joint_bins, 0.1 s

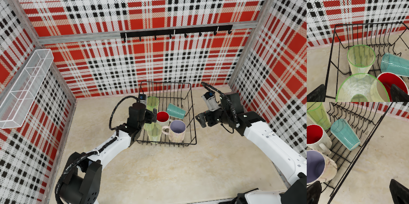R joints 10 78 67 -33 -9 -8, 377 -211 214, 66 27 -70, 38 -93 0, 94. L joints -30 99 67 6 -11 -8, 463 75 189, 86 -28 -43, -29 -96 3, 94. Camera -71 69 856, 65 -4 -75, -10 -99 -3

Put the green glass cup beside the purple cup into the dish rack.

128 128 128 128 128 128 255 129 123 137 112 129 128 255
